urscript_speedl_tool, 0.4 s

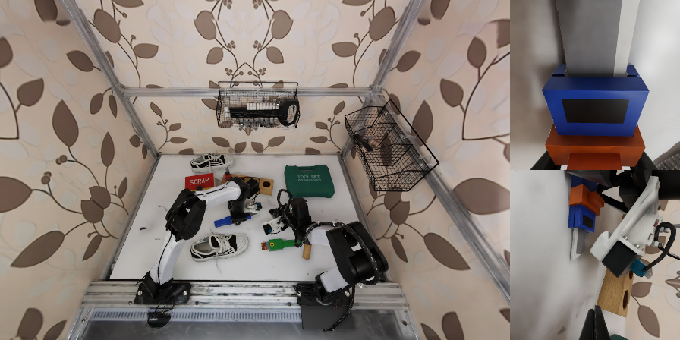R 66 841 440, -63 52 58, -23 -84 49, 0. L -102 895 436, -16 99 -5, 28 0 -96, 56. Camera 912, -1 77 63, 100 1 0

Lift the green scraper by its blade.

speedl(in_tool([0.000, 0.000, 0.000, 0.00, 0.00, 0.00]), a=5) # right
rq_move(255) # right
speedl(in_tool([0.003, 0.001, -0.001, 0.00, 0.01, 0.01]), a=5) # left
rq_move(255) # left
